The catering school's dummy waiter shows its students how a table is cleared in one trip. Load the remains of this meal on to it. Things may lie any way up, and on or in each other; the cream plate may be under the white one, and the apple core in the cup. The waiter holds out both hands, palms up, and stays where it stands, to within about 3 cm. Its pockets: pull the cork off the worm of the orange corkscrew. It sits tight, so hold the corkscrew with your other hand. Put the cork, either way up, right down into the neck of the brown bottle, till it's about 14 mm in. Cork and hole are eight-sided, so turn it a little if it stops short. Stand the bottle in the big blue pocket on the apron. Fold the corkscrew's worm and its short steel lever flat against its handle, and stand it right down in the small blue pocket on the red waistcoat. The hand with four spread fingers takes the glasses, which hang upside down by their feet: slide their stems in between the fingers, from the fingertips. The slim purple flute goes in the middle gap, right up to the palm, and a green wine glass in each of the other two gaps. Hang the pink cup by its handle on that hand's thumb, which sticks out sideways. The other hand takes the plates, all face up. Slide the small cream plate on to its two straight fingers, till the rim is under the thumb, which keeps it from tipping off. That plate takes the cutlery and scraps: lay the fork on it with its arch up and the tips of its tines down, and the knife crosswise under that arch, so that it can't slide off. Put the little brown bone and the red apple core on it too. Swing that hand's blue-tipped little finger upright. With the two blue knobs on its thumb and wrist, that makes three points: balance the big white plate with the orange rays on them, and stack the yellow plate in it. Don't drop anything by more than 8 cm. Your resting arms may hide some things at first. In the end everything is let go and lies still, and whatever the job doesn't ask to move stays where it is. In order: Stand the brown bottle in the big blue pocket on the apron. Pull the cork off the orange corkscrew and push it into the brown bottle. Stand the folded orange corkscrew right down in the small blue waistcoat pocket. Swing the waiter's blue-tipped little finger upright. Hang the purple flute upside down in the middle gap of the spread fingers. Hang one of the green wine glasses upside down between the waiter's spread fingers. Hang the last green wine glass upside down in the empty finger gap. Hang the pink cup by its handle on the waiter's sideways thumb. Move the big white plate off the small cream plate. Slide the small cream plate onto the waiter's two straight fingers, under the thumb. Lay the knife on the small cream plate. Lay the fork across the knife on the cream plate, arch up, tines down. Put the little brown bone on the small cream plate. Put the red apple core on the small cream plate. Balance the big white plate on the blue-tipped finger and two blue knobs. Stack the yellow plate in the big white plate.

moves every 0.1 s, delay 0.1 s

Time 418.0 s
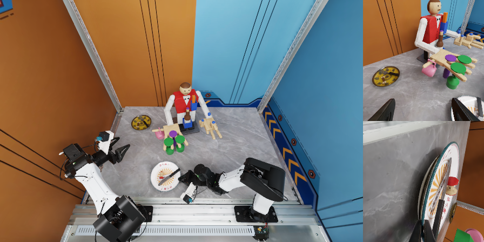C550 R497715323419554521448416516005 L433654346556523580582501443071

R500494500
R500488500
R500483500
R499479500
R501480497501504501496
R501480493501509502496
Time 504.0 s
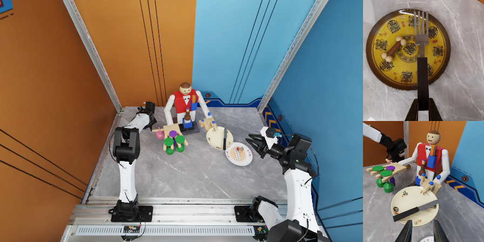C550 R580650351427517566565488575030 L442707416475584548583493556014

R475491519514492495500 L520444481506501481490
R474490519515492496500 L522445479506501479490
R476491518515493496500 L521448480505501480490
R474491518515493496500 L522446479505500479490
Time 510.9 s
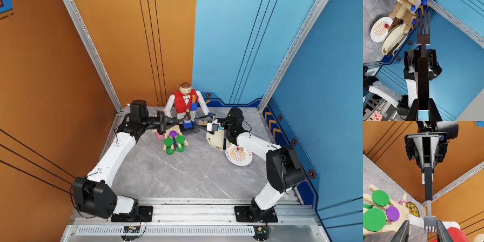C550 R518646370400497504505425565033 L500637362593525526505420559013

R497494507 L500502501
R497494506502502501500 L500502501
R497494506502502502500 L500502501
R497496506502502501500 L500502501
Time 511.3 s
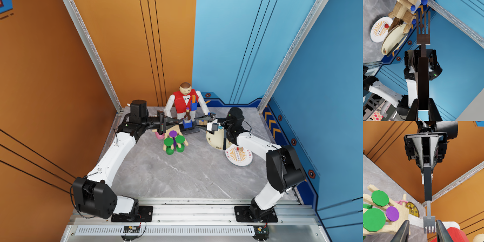C550 R518645370400497504505425565033 L500637362593525526505420559013

R498497506 L500502501
R498497506 L500502501
R497497506
R497497506
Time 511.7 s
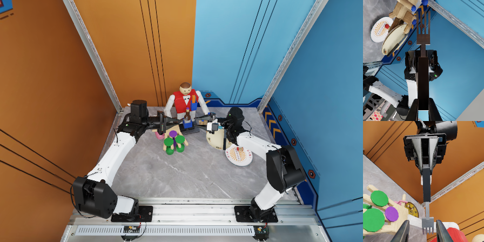C550 R518645370400497504505424565033 L500637362593526526505420560013

R498497506
R498498506
R498498506
R498498506
R498498506
R497498506
R498498505
R498498504
R498498503
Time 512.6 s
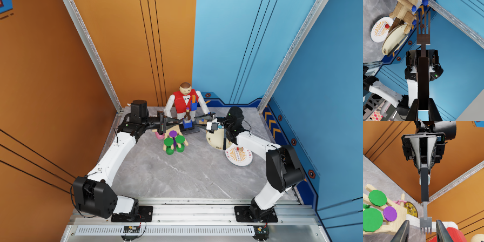C550 R518645371400497504505424565033 L500637363593526526505420560013

R498498502
R498499502
R499499502
R499499502
R499499502
R499499502
R499499502
R499499502
R499499501
hold
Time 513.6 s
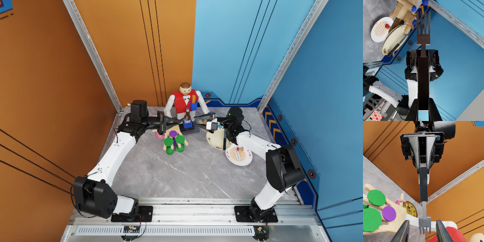C550 R517645371400497505506424565033 L500637363593526526505420560013

hold
R487498501502499501500
R477497501504498501500
R477498501504498501500
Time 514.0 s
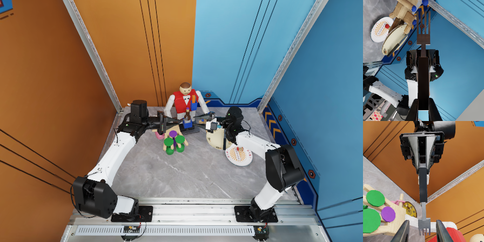C550 R515644371400496505506424564033 L500637363593526526505420560013

R480498501503499501500
R485498502
R485497503
R488498502
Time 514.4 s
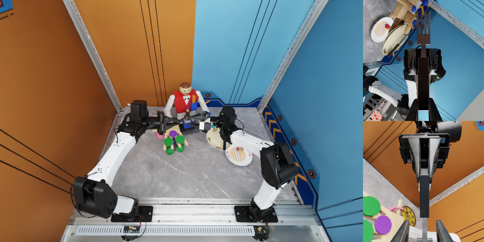C550 R508644371400495502505422562033 L500637363593526526505420560013

R490499502
R492500503
R492501503
R491501502
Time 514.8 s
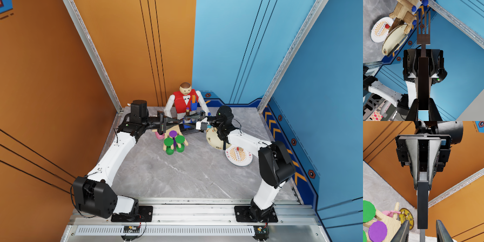C550 R505643371400495502506421561033 L500637363593526526505420560013

R491502502
R491502502
R494502502
R497502502
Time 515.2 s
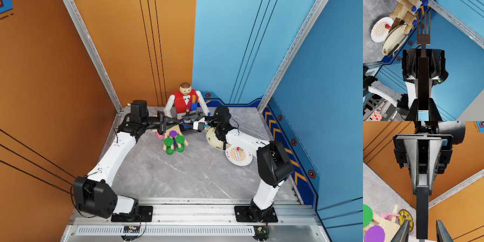C550 R502643371400495502506421561033 L500637363593526526505420560013

R499502502
R500502502
R500502501
hold
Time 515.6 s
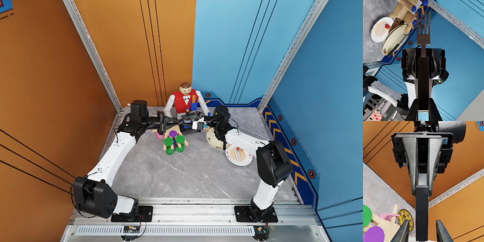C550 R502643372400495503506421561033 L500637363593526526505420560013

hold
R500501500500500499466
R500501500500500499466
R500501500500499500487
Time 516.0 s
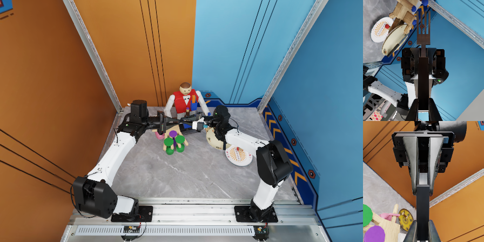C550 R501643372400495503506421562014 L500637363593526526505420560014

R500500500500500500487
R500500500500500500487
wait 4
L500500500500500500524
L500500500500500500524
L500500500500500500519
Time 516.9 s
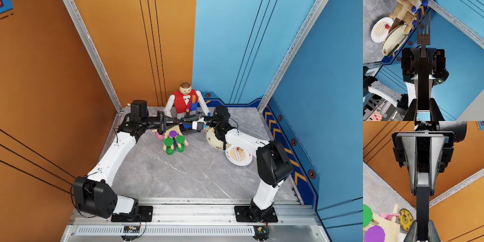C550 R501643372400495503506421562014 L500637363593526526505420560026

hold
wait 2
L489497497
L477494493
L468491489
